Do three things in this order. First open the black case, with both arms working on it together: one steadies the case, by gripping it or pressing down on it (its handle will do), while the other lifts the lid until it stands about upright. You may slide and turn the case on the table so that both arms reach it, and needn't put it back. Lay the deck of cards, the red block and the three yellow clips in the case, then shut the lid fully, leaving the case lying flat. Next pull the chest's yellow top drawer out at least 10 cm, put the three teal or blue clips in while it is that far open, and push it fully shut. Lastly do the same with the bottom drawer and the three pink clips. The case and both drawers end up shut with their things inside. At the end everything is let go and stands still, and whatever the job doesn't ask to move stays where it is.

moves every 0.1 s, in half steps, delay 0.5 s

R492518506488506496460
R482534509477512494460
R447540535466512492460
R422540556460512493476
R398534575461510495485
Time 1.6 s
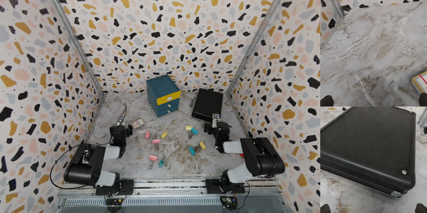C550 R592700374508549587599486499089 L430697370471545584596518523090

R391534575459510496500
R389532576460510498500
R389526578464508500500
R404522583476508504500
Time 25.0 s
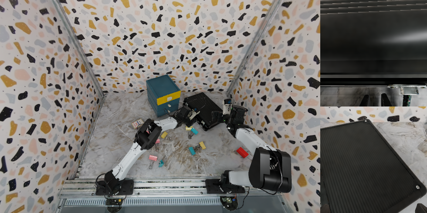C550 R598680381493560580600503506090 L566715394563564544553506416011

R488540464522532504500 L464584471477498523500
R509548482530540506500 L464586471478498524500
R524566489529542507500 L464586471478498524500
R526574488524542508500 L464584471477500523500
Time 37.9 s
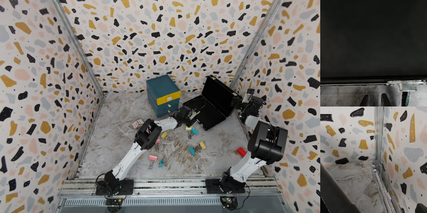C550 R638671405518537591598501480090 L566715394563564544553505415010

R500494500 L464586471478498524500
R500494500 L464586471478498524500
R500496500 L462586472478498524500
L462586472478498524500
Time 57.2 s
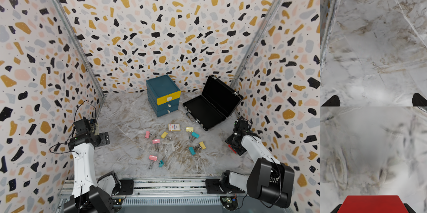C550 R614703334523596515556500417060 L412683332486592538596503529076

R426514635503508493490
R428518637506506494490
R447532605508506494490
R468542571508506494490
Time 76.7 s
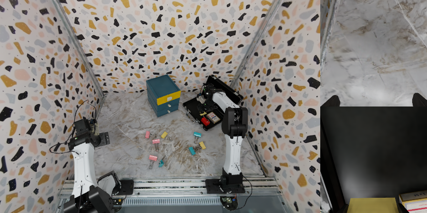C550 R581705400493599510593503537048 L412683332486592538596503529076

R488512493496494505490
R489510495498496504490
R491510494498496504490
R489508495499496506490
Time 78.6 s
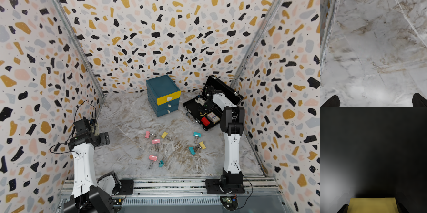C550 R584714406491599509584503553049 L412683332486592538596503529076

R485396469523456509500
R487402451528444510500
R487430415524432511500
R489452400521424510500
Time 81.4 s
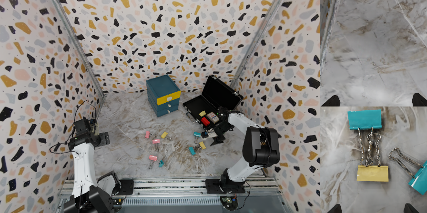C550 R579703342472595487467504594065 L412683332486592538596503529076

R470558534519506499505
R461574524514506500500
R467568500503504501500
R476560485493504500500
R487538494494504499500
R491522504
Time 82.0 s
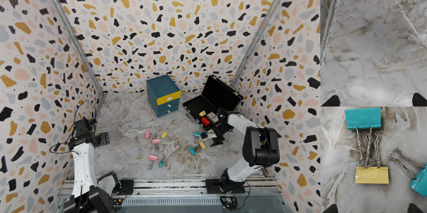C550 R578706343472595489468502595074 L412683332486592538596503529076

R493512512
R493512512
R495510511
R496510508
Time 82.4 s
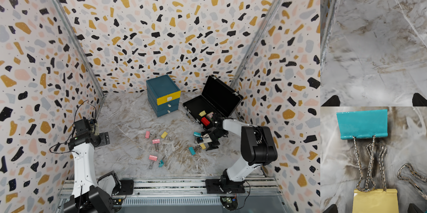C550 R574714340472595488468502595074 L412683332486592538596503529076

R497506507
R498502504
hold
hold
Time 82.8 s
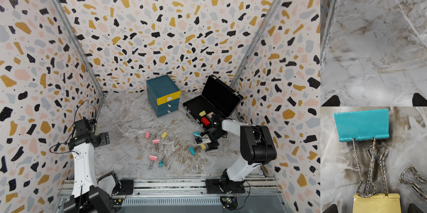C550 R574716339472595488470503595074 L412683332486592538596503529076

hold
hold
R500500500500500500460
R500500500500500500460
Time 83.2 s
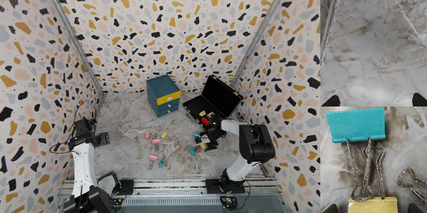C550 R573717340472595488470503595074 L412683332486592538596503529076

R500500500500500500477
R500500500500500500486
R500500500500500500486
R500500500500500500486
R502498496497500499490
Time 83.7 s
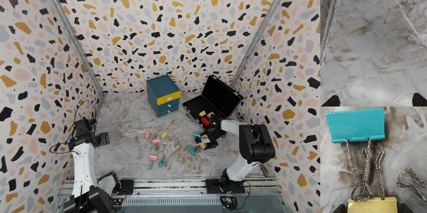C550 R573717340472595488470503595052 L412683332486592538596503529076

R502498489496500501490
R524490486490500499490
R547480481484500501490
R553446501487506502490
R550414525494510502490
R522406591502536499490
R503414642506562498490
R492432673503584498490
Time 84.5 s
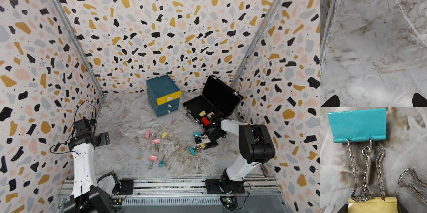C550 R573717340472595487470504595048 L412683332486592538596503529076

R487452679499596498490
R483472681497604499490
R486482689499610498490
R493504689501612497490
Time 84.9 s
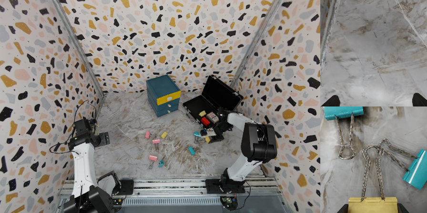C550 R581706350471595492481503598048 L412683332486592538596503529076

R498520686499612496490
R497530670501602497490
R498530660503592501490
R497538626507572503490
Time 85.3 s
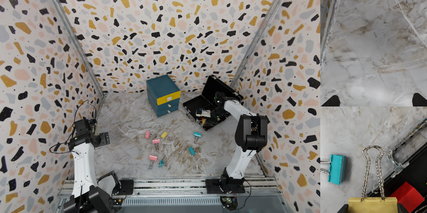C550 R578698378471596506524501597048 L412683332486592538596503529076

R500546601509554503490
R505550552504534499490
R508546526502520499490
R508522519505512497490
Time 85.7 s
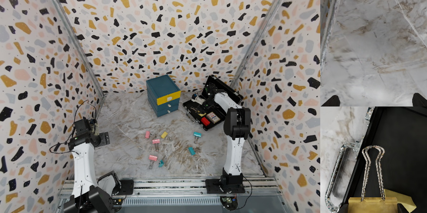C550 R573703404477596517566503575048 L412683332486592538596503529076

R508508519508506497490
R509504518509504496490
R508502516507504496490
R508502516507504496490
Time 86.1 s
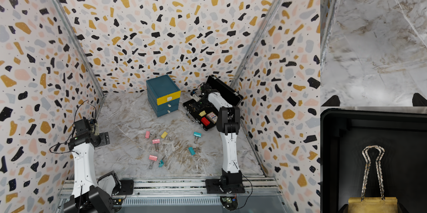C550 R571712415480596519582506556048 L412683332486592538596503529076

R508496516507502496490
R508496516507502496490
R506498513505502497490
R504498509
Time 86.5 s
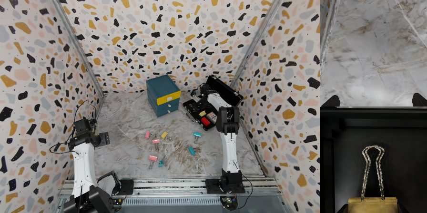C550 R571714415480596520584506554048 L412683332486592538596503529076

R502498506
R501500504
hold
hold
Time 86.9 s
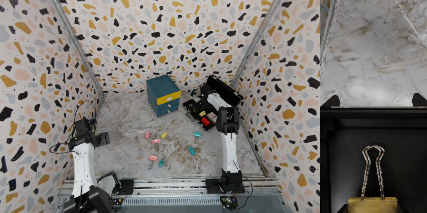C550 R572715416481596521585505553048 L412683332486592538596503529076

hold
hold
hold
hold
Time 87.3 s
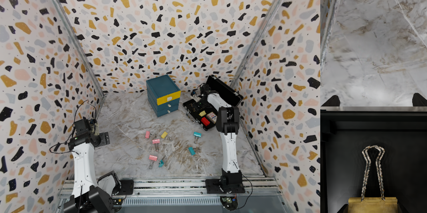C550 R572715417482596522585503553048 L412683332486592538596503529076

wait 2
R500502493497500499519
R500504486493500500519
R499474488496498501514
R497444492498498501500
R484410494512494504500
R469388489522492504500
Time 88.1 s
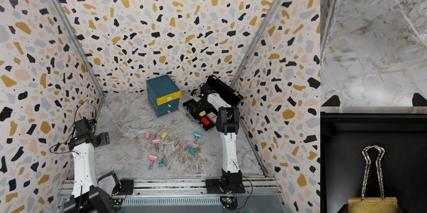C550 R572715417482596523585503553048 L412683332486592538596503529076

R454402463524486508500
R442408449527484508500
R434432429524482511500
R432456415521480510500
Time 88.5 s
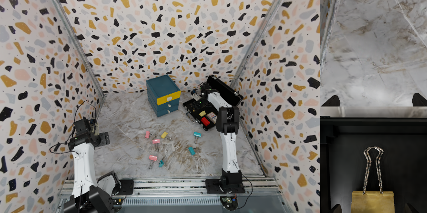C550 R572711418482596523585503553065 L412683332486592538596503529076

R420472394518478509500
R412476381517476511500
R391478371518474512500
R378478370516474513500
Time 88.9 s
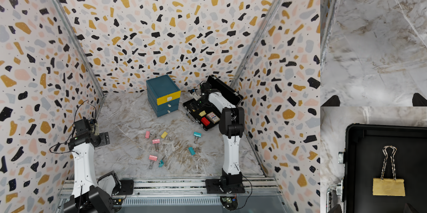C550 R567702411480594528582501557065 L412683332486592538596503529076

R366484373514476514500
R360492379513478513500
R362496390511480512500
R368498398508482509500
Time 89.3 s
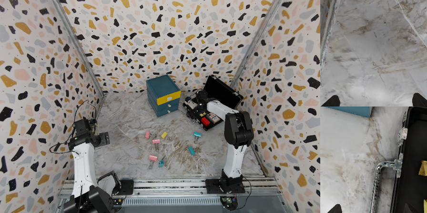C550 R555702391475593527575501566065 L412683332486592538596503529076

R398494426506488508500
R429492447504494507500
R469494475
R497496495502504503500
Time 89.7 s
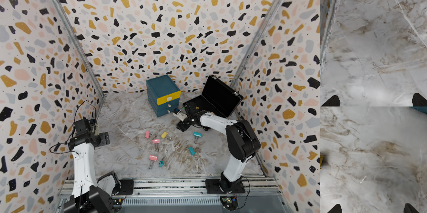C550 R536703371467591525564502577065 L412683332486592538596503529076

R507496500
R508496502
R508496502
R510498501
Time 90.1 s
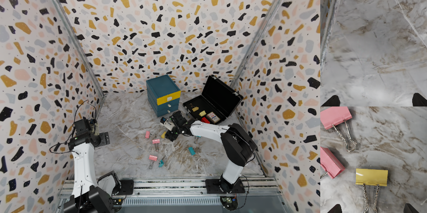C550 R514704354461590521552503585065 L412683332486592538596503529076

R509498499
R507496500
R504490502
R501486504
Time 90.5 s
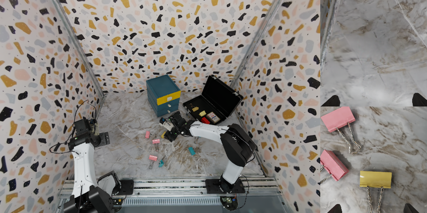C550 R513704353460589521553504585065 L412683332486592538596503529076

R499490503
hold
hold
hold
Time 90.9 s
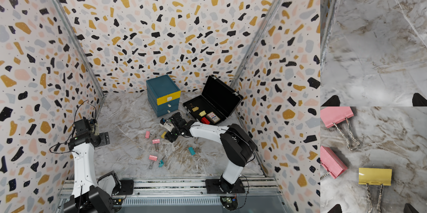C550 R514705353461590521554503584065 L412683332486592538596503529076

hold
hold
hold
hold
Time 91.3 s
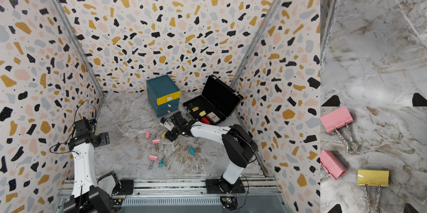C550 R514703354460589523554503584065 L412683332486592538596503529076

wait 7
R486514514504504502509
R469526530508508504509
R457550536505508504506
R451570538501508502500
R456562527500504500500
R461540521501502502500
R469512515
R474496515503500505500
R477492513503500505500
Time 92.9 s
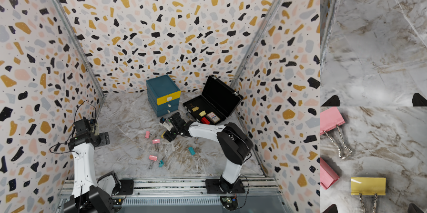C550 R512710356461589524557502582074 L412683332486592538596503529076

R481494510
R483498507
R483498507
R484498506
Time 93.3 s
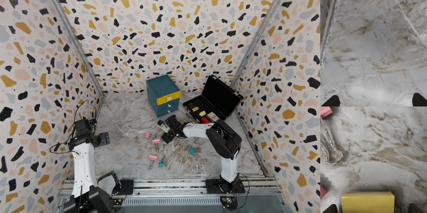C550 R510718358464590523558503582074 L412683332486592538596503529076

R488500503
R496500501
hold
hold
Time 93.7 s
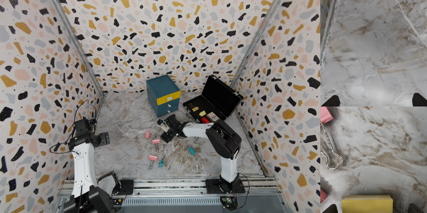C550 R509717359463590524558503581074 L412683332486592538596503529076

hold
R500500500500500500460 L518494512504506502480
R500500500500500500460 L537490526508510504480
R505504497499500498476 L579484551517522503489
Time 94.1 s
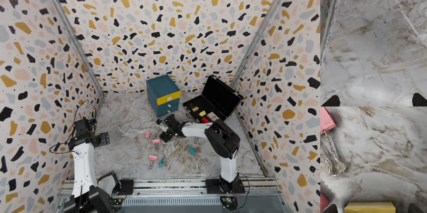C550 R507717359462589524558503582074 L412683332486592538596503529076

R509508492497500495485 L609480567523528502500
R515488490494500494485 L637480577527534497500
R522468490493500493485 L648480582527536494500
R561446512492508496490 L655482585528536491500
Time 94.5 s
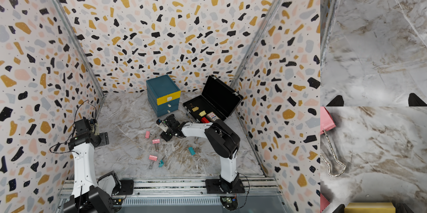C550 R507717359462589524558503582057 L412683332486592537596503529068

R595426535497516499490 L658482587527536490500
R629414561499524503490 L663476586526538488500
R647418570502526503490 L666466587527540487500
R648440568498524501490 L668456590530542487500
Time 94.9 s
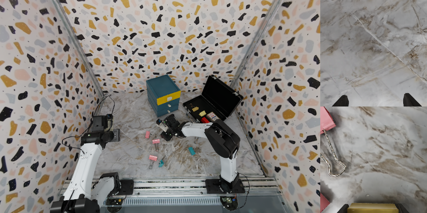C550 R507717359462590523558503582048 L434680343496588548600502504057

R642456566497522499490 L671452588532544486500
R630464580497522499490 L672458583529546486500
R622464597500522500490 L672462578526550488500
R612480611500522500490 L666466573525550491500
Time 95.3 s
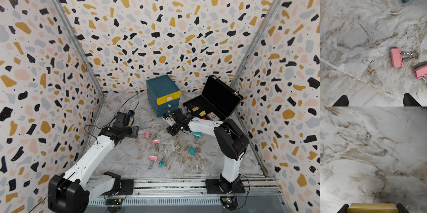C550 R521708367466590527567503574048 L461682353512585552597499477057

R609506610494524499490 L660470567523550492500
R601526606489524498490 L625474551520540494500
R594530606487524499490 L594478541515530497500
R585526602490522499490 L553482525511518498500
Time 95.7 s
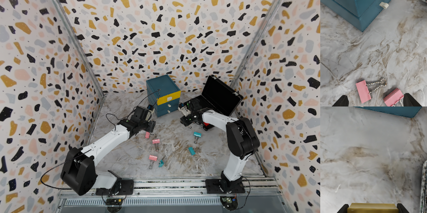C550 R545701382472590534580503560048 L488680364528579554590499455057

R579524594490522499490 L530484516509512499500
R572522587494520499490 L514488507506508498500
R565520587497520499490 L513490506505506497500
R550532568501514502490 L513490506505506497500
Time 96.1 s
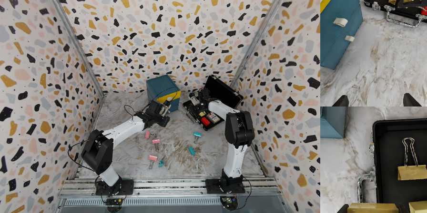C550 R562701404478589539589502546048 L511679373541575552578501437057

R537546552503512501490 L513490506505504497500
R523560513496506501490 L513490506505504497500
R513558498493504500490 L512490507505504497500
R509534496 L511492505
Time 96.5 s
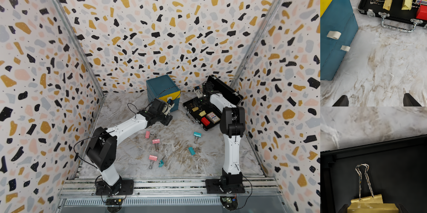C550 R574704423482589542593502536048 L514678375543574552575503434057

R509518496 L509494503
R509514496 L506498501
R510516493
R509516492
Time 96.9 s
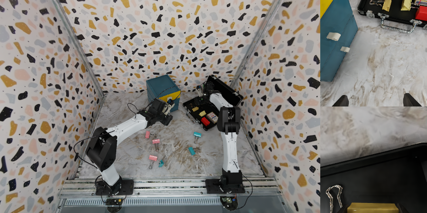C550 R578711431484589543595502531048 L515677375543574552575503433057

R509516492
R509514492
R509508496
R508506497
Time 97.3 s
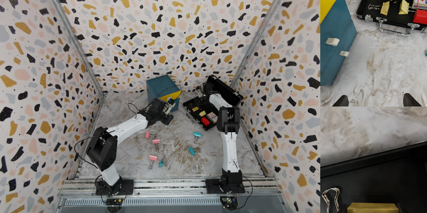C550 R578712431484589543595502531048 L516676376545572552574503432057

R503502498
hold
hold
hold
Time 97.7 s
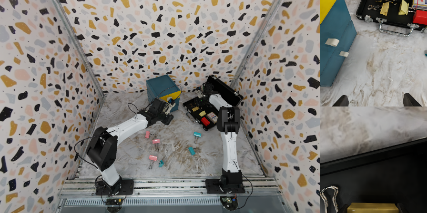C550 R579714431484589542595502531048 L516676376545572552574503432057

hold
R497502495498500501518 L525506517502504496460
R498506489496500501518 L554510531506510491460
R498484482493500500514 L597536553508520490473
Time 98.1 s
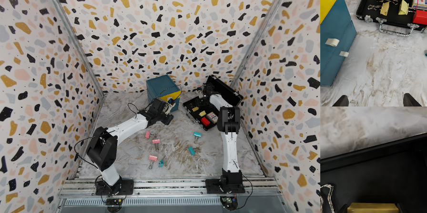C550 R580714430485589542595502530048 L516676376545572552574503432057

R498456479490500499500 L627554565507526488493
R499386496506502501500 L640572573506528491500
R499312520524504503500 L640580573506528494500
R519260511542506506500 L627580569505522497500
R539222493558508507500 L616578567505516497500
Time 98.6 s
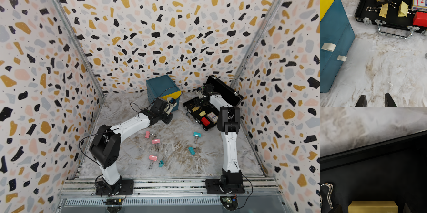C550 R580715430485590541595503530064 L520679379547572552572503431016

R562234452553510508500 L586564551503510498500
R575268431547510510500 L561554534
R581308427544508512500 L529532512498502501500
R580340425541504511500 L512512504
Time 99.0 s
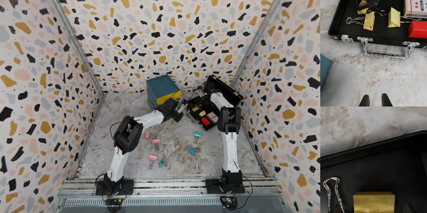C550 R580710429485591539596504529065 L539692389554571546564501423012

R597360440545502511500 L502504496
R616364454552500509500
R637398474551502505500 L498504497
R644434486546504501500 L499506496
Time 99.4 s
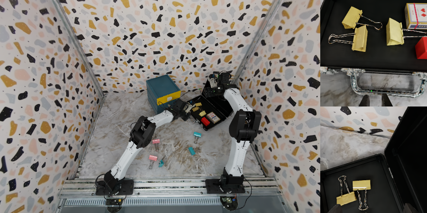C550 R590671422486578561597500522065 L557705400558568545559503419012

R610478492529502500500 L499506496
R576504495516502499500 L501504497
R533498502511496498500 L499504498
R500496507508492497500 L499506498
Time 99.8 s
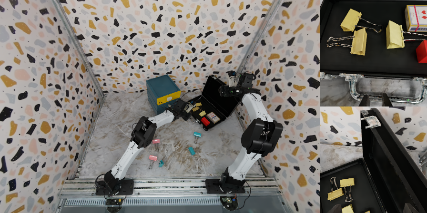C550 R610656412488565575599503514065 L558705401559567545559503419012

R490490507506492498500 L499506498
R489486505506492498500 L500506500
R491486504506492498500 L500506500
R491486504506492498500 L500504500
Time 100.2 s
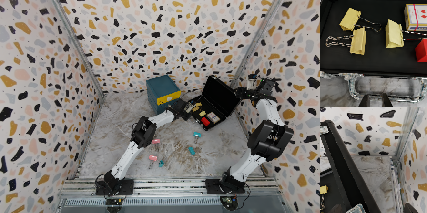C550 R632655409495557582600503505065 L558705400558568545559503419012

R492488503505494497500
R494490502
R497492502
R497494499
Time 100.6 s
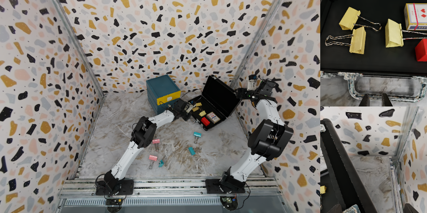C550 R633656409494556582600503506065 L558705400558568544559502419012

R497494499
R500496500
R500496500
R499496498
